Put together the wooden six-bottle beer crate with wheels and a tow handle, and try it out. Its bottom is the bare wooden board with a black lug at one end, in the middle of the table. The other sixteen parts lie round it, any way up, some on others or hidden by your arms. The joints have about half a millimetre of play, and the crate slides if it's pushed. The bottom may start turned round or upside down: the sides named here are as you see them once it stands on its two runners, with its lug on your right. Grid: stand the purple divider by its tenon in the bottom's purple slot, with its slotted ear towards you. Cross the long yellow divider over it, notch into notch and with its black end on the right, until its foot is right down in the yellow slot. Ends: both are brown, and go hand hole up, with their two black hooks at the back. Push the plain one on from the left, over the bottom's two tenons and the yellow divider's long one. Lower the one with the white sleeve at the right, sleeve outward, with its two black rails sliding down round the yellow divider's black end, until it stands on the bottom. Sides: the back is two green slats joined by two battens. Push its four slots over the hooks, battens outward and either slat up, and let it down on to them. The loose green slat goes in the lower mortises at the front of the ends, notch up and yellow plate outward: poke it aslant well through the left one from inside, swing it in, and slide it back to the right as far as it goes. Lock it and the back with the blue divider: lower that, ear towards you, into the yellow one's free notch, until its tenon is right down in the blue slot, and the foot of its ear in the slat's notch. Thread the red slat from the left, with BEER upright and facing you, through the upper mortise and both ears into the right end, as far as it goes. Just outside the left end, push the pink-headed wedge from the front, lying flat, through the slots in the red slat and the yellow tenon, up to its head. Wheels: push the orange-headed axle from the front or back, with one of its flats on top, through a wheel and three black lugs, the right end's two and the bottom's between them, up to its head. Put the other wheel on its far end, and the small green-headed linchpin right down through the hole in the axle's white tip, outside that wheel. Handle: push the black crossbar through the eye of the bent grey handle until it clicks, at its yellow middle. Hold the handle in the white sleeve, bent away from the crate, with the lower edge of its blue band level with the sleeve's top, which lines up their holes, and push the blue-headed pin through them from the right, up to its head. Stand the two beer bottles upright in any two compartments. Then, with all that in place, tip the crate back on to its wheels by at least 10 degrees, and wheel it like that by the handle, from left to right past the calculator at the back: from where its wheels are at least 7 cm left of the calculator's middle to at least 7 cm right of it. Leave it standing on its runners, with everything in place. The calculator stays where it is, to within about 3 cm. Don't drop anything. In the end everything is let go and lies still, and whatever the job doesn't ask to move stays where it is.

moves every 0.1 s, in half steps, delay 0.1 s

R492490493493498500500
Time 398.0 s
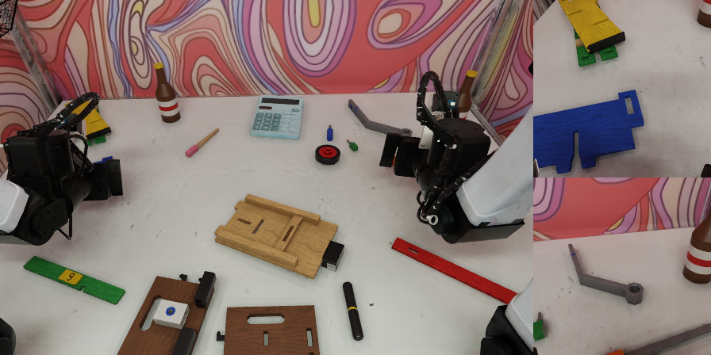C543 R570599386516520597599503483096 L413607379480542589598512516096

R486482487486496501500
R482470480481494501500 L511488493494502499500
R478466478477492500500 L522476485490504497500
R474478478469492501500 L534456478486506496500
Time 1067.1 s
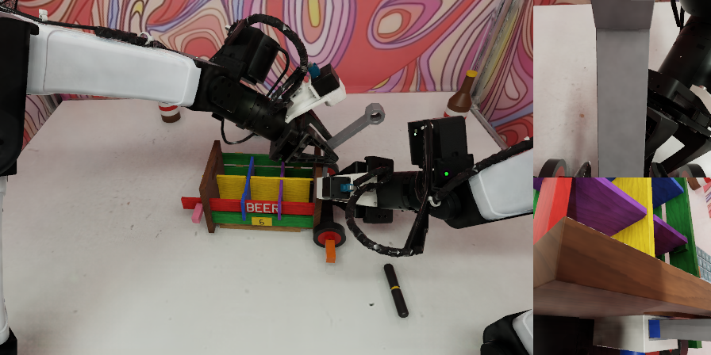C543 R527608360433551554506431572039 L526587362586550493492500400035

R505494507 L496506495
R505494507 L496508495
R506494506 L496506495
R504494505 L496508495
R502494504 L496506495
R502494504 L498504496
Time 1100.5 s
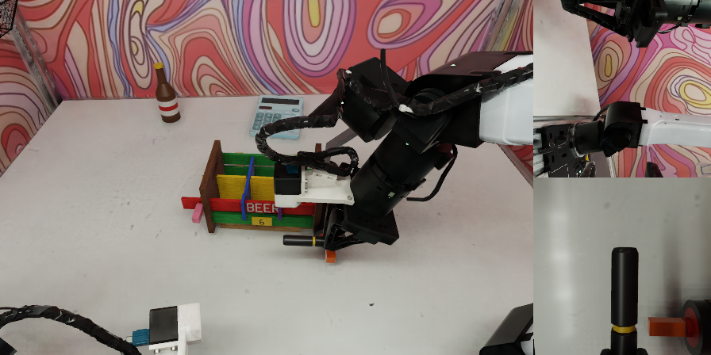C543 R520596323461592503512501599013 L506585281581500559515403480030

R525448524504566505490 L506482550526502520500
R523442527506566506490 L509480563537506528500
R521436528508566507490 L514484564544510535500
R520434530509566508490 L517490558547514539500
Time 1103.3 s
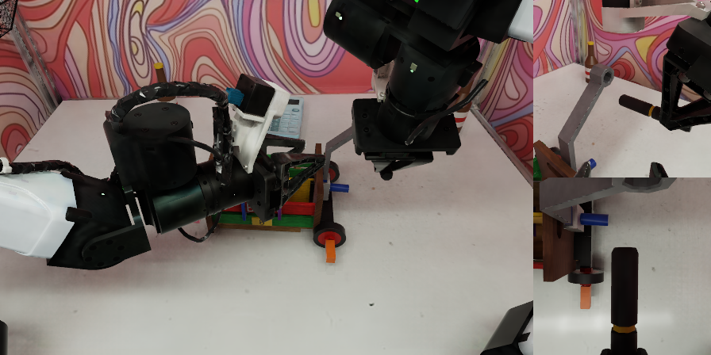C543 R537574337505594534600497493013 L513567337586507550551496414035

R504466521515506506490 L508494509505502503500
R505466519517504507490 L508496507
R506466517517506507490 L508496507
R506466517517504507490 L509494508
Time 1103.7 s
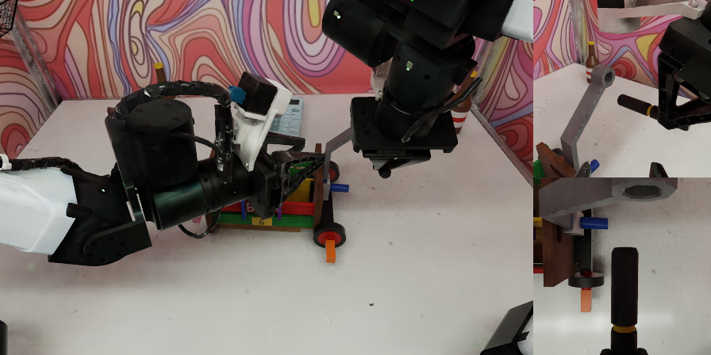C543 R537574338505594534600497493013 L513567338586508550550498414035

R508468514515504506490 L509494508
R506474510511504504490 L508494507
R504484505506502501490 L502496504
R501496503 L502496501
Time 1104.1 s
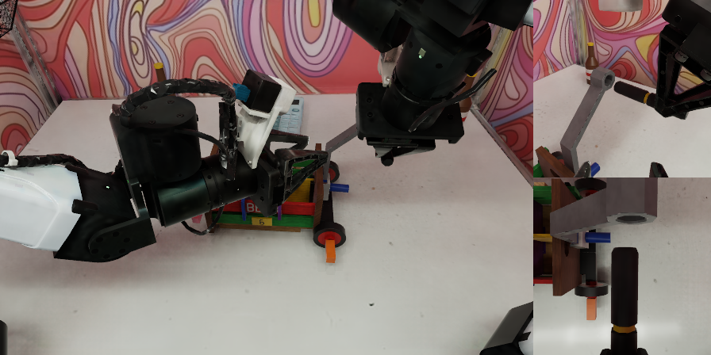C543 R537570339503592540600501491013 L514567338586508550550499413035

hold
hold
hold
hold
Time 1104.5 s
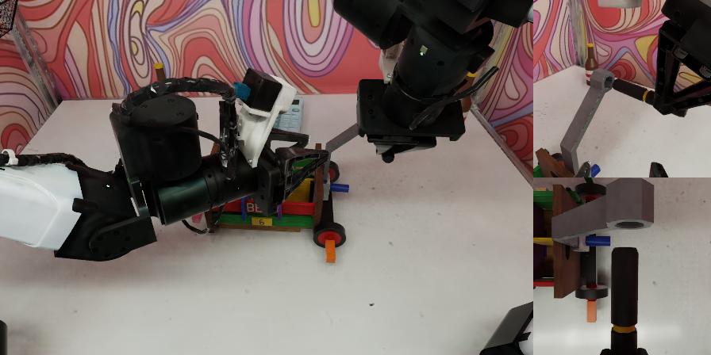C543 R537570340503591540600501491013 L515566338587508550550499413035

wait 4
L500506512499508502515
L500514523499516506515
L500528539498528511508
L504540541498540515500
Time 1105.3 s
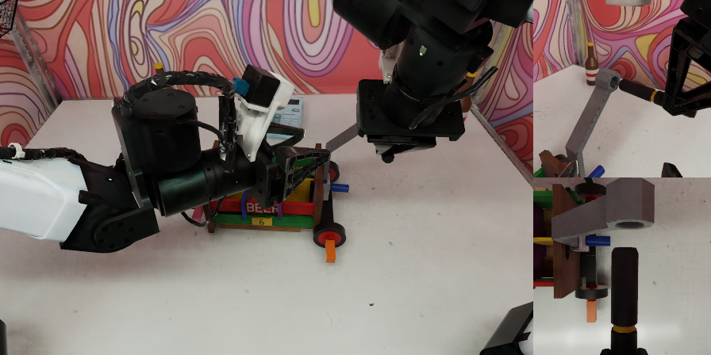C543 R537570340503591540600501491013 L514567342588508547548499412049

L506552538497550517500
L508558530496558519500
L509558524493562519500
L509558521493564519500
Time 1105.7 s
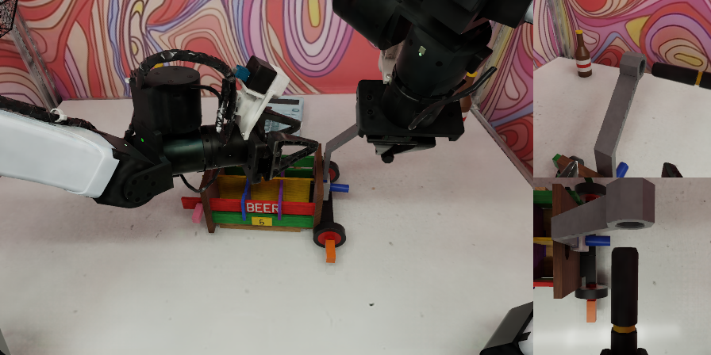C543 R537570340503592540600501491013 L513573355594515532532501405049

L506556517493562519500
L502560513492560518500
L500558500490552517500
L501552491489542515500
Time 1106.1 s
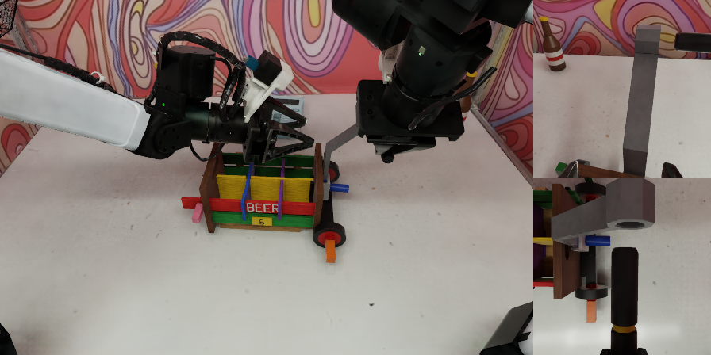C543 R537570340503592540600501491013 L515579365597522508507503400049

L515544474489530510500
L528536468489520507500
L523528469490512506500
L528524472491510504500
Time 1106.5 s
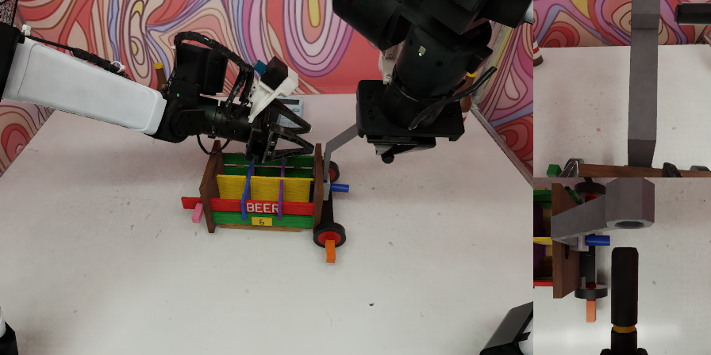C543 R537570340503592540600501491013 L517583366596526496495502400049

L527520477494506503500
L529520482494504503500
L527518486494504503500
L521514491494500503500
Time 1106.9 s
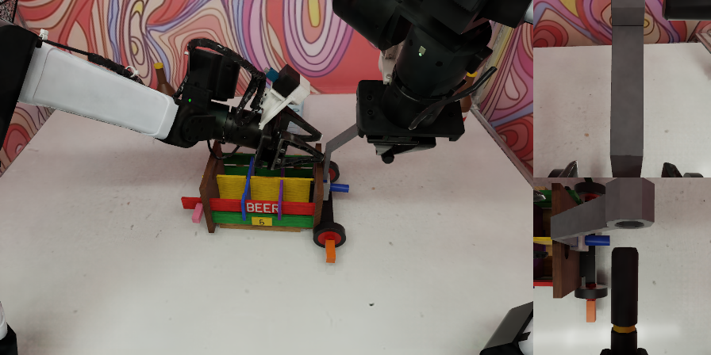C543 R537570340503592540600501491013 L521585363596526492491501400049

L519512495494498503500
L517514494494498503500
L522516494494498503500
L522516494494498503500
